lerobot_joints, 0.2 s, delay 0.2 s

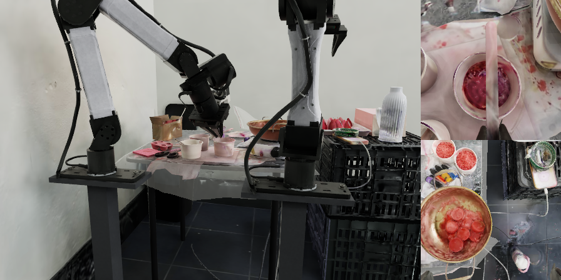R joints -13 77 99 -85 -5 -12, 270 -275 305, 46 -1 -89, 2 -100 2, 92. L joints -62 80 43 -23 -24 -38, 211 -18 78, 57 -21 -79, -30 -95 3, 8. Camera -653 -174 248, 96 20 -21, 20 -98 0
{"right_j1.pos": -12.6, "right_j2.pos": 76.8, "right_j3.pos": 98.5, "right_j4.pos": -85.0, "right_j5.pos": -4.8, "right_j6.pos": -12.2, "right_grip.pos": 100, "left_j1.pos": -61.8, "left_j2.pos": 80.1, "left_j3.pos": 42.9, "left_j4.pos": -23.1, "left_j5.pos": -23.8, "left_j6.pos": -38.2, "left_grip.pos": 9}

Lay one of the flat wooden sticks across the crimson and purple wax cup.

{"right_j1.pos": -12.6, "right_j2.pos": 76.8, "right_j3.pos": 98.5, "right_j4.pos": -85.0, "right_j5.pos": -4.8, "right_j6.pos": -12.2, "right_grip.pos": 100, "left_j1.pos": -61.7, "left_j2.pos": 78.9, "left_j3.pos": 41.6, "left_j4.pos": -22.6, "left_j5.pos": -24.0, "left_j6.pos": -38.2, "left_grip.pos": 3}
